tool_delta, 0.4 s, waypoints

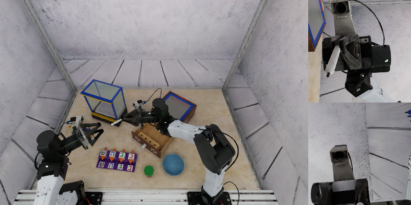R -146 628 438, -100 3 -4, 4 100 -9, 8. L -236 594 362, 81 2 59, 2 -100 0, 49. Camera 879, 0 76 65, 100 0 0

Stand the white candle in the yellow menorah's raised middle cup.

R495477495505501492494 L500500500500500500501
